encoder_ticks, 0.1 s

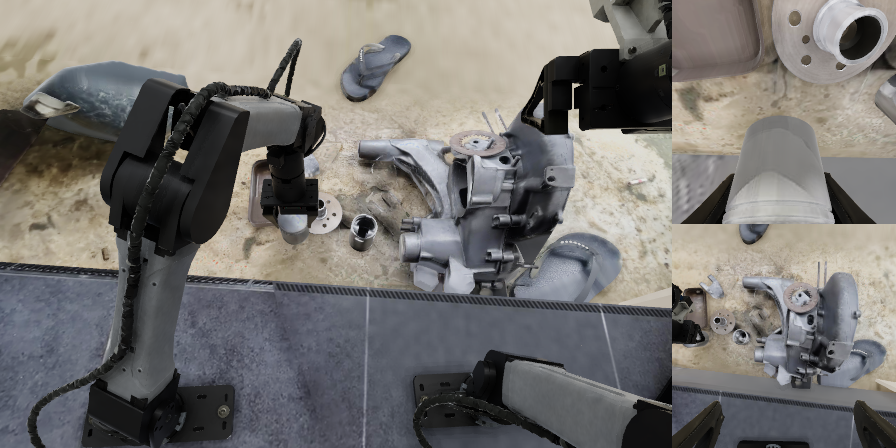R joints -12 77 97 -84 -7 -11, 273 -270 471, 46 2 -89, 1 -100 -1, 93. L joints -26 137 92 -59 7 -23, 324 51 105, -26 0 -96, -3 -100 1, 58. Camera 18 2 776, 41 -5 -91, -5 -100 3
1909,2921,3152,1094,1974,1922,93,1753,3602,3089,1379,2128,1785,58

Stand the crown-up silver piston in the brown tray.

1909,2921,3152,1094,1974,1922,93,1798,3663,3158,1337,2117,1822,17
